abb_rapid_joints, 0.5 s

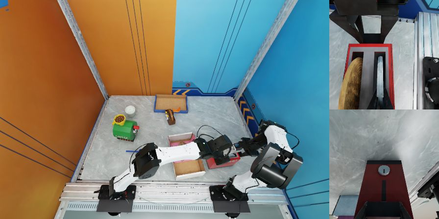R joints -35 89 65 -81 -15 45, 190 -387 111, -5 36 -93, -99 -14 0, 36. L joints -74 129 115 -30 5 5, 155 -288 150, 11 -71 -70, -99 -15 0, 5. Camera -123 40 882, 64 1 -77, 1 -100 0
T_ROB_R: MoveAbsJ [-35.4,89.3,65.3,-81.3,-14.9,44.5], vmax, fine, tool0;
T_ROB_R: g_MoveTo 35.9;
T_ROB_L: MoveAbsJ [-73.8,129.4,114.8,-29.7,5.3,5.2], vmax, fine, tool0;
T_ROB_L: g_MoveTo 5.0;

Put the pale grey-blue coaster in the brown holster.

T_ROB_R: MoveAbsJ [-35.5,89.4,65.4,-81.5,-15.0,44.4], vmax, fine, tool0;
T_ROB_R: g_MoveTo 0.0;
T_ROB_L: MoveAbsJ [-73.6,124.9,120.8,-32.8,6.4,4.7], vmax, fine, tool0;
T_ROB_L: g_MoveTo 0.0;
